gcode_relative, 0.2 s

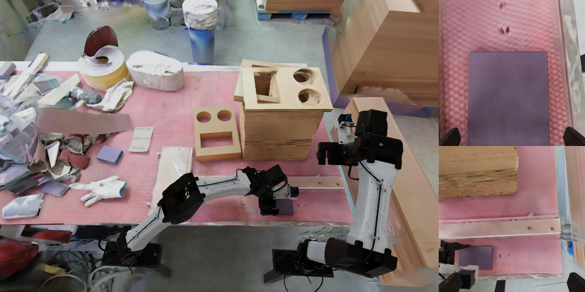R 276 -360 285, 46 -2 -89, 0 -100 2, 95. L 210 -218 15, -2 -50 -87, -100 2 1, 90. Camera -137 -6 954, 54 2 -84, 5 -100 1

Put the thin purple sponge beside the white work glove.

T2 G91 G1 X-0.7 Y-3.2 Z-16.1 A0.0 B0.0 C0.0 S91.3
